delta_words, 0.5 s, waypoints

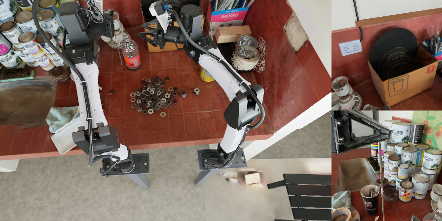R -89 467 591, -96 5 29, 29 -2 96, 43. L -202 412 616, 33 11 94, 94 8 -34, 2. Camera 902, -1 88 47, 100 2 0

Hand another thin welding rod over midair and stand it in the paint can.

R left 31 up 2 near 2 tipnear 1 ccw 2 open 1 L right 47 down 9 near 19 tipnear 2 cw 7 tipright 5 close 2
